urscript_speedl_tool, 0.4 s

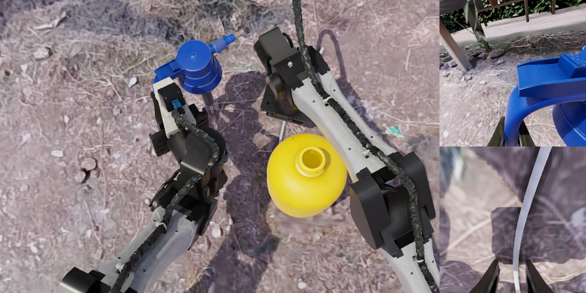R 37 914 258, -7 100 0, 95 7 -29, 31. L -185 728 242, -51 19 84, 86 20 47, 14. Camera 929, -11 97 20, 99 11 0

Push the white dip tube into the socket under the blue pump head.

speedl(in_tool([-0.002, 0.003, 0.019, 0.03, 0.01, -0.01]), a=5) # right
rq_move(186) # right
speedl(in_tool([-0.075, 0.011, 0.012, 0.00, 0.00, -0.01]), a=5) # left
rq_move(255) # left
